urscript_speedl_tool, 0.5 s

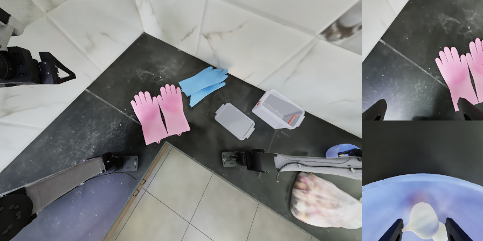R 828 530 -42, 7 99 14, 76 4 -65, 56. L -360 248 203, -2 88 47, 100 -2 7, 92. Camera 566, 2 96 28, 100 -2 0

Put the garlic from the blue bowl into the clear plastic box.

speedl(in_tool([0.001, 0.000, 0.008, 0.00, 0.00, 0.00]), a=5) # right
rq_move(101) # right
speedl(in_tool([0.000, 0.000, 0.000, 0.00, 0.00, 0.00]), a=5) # left
rq_move(0) # left
